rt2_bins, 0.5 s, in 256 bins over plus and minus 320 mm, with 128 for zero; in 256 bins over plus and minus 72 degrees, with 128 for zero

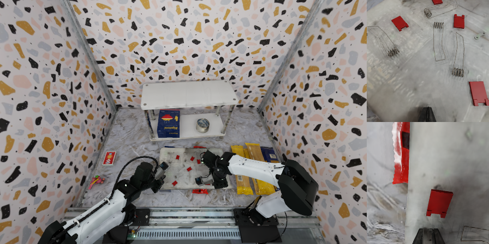R 151 -128 46, -1 0 -100, 99 15 -1, 11. L 179 147 59, 47 -55 -69, -76 -65 1, 0. Camera -127 57 864, 65 -2 -76, -1 -100 1

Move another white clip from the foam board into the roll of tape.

0 137 135 147 148 110 120 250 128 128 129 127 128 127 255
